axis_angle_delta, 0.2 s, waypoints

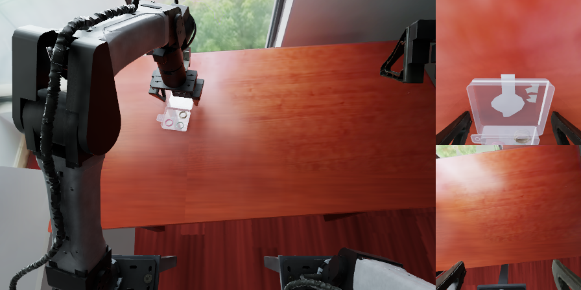R 277 -278 303, 45 0 -89, -3 -100 -1, 93. L 428 107 17, -1 0 -100, -15 -99 0, 88. Camera 53 -3 559, 40 1 -91, 0 -100 -1

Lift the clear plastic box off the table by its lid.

right gripper: 8.3
left position: 0.0 0.1 0.0; rotation: -0.44 -0.85 0.28 0.3; gripper: 7.8
